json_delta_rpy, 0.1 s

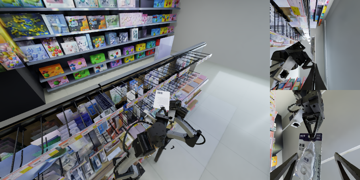R 40 -106 615, 0 74 67, -82 -38 42, 92. L 32 -39 635, 49 -86 10, -1 11 99, 2. Camera -133 322 1082, 58 -51 -64, -66 -75 0

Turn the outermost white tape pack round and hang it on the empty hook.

{"right": {"position": {"x": 0.6, "y": 0.0, "z": 0.3}, "rotation": {"roll": -0.1, "pitch": 0.0, "yaw": -0.2}, "grip": 1.00}, "left": {"grip": 0.00}}
